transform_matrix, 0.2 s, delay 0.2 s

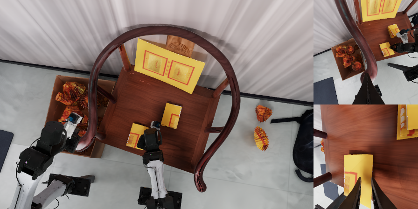R 283 -113 49, 39 31 -87, -15 -91 -39, 24. L 248 146 320, 50 -22 -84, -40 -92 0, 0. Camera 175 -186 1374, 21 3 -98, 14 -99 0
right matrix: 0.910 -0.149 0.387 0.283 -0.281 -0.908 0.312 -0.113 0.305 -0.392 -0.868 0.049; gripper: 0.024
left matrix: 0.768 -0.399 0.500 0.248 -0.335 -0.917 -0.217 0.146 0.545 -0.001 -0.838 0.320; gripper: 0.000

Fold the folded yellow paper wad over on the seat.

right matrix: 0.909 -0.128 0.397 0.278 -0.222 -0.954 0.202 -0.136 0.353 -0.271 -0.895 0.125; gripper: 0.047
